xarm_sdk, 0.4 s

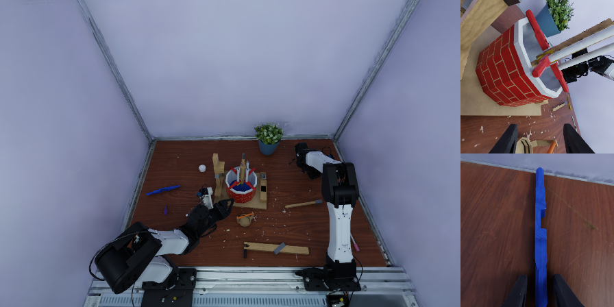R 478 -395 17, 15 -69 -71, -98 -20 -1, 30. L 267 81 112, 73 -63 -28, -15 -54 83, 50. Camera -104 50 895, 64 3 -77, 1 -100 -3
right.set_servo_cartesian([478.0, -394.8, 17.2, -179.2, -44.5, -79.0])
right.set_gripper_position(277)
left.set_servo_cartesian([267.3, 80.7, 112.1, 108.5, -29.3, 40.0])
left.set_gripper_position(453)

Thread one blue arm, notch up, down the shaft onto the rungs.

right.set_servo_cartesian([477.9, -394.7, 16.4, -179.4, -44.5, -78.8])
right.set_gripper_position(0)
left.set_servo_cartesian([267.3, 80.6, 112.2, 108.5, -29.3, 40.0])
left.set_gripper_position(456)
